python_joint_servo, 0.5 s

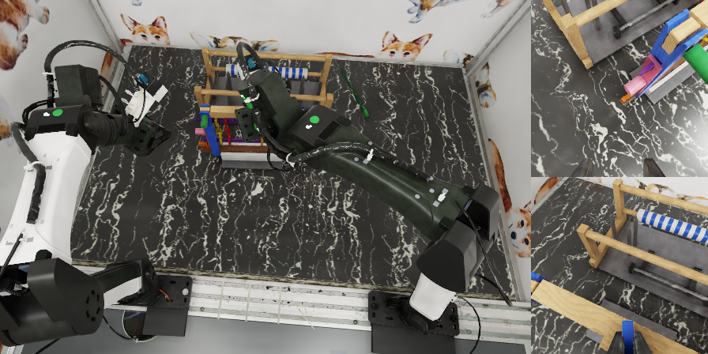R joints 56 110 101 -32 18 16, 367 93 240, 68 39 -62, 49 -87 -2, 7. L joints 11 74 66 -53 30 37, 316 288 209, 51 -38 -77, -55 -83 5, 35. Camera -33 35 801, 40 3 -92, 8 -100 1
right.servo_j([0.984, 1.918, 1.770, -0.564, 0.311, 0.276])
right.gripper.move(0.007)
left.servo_j([0.191, 1.294, 1.144, -0.922, 0.525, 0.649])
left.gripper.move(0.035)

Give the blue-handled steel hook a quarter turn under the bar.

right.servo_j([1.066, 2.061, 1.981, -0.800, 0.600, 0.580])
right.gripper.move(0.000)
left.gripper.move(0.036)
